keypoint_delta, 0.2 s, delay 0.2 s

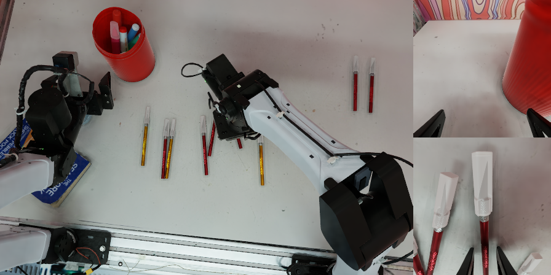R 73 733 156, 2 100 -2, 97 -1 24, 25. L -272 690 270, 6 45 89, 100 1 -7, 93. Camera 746, 0 98 18, 100 0 0

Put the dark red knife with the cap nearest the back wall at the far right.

R501495500524500506476500494 L500500500
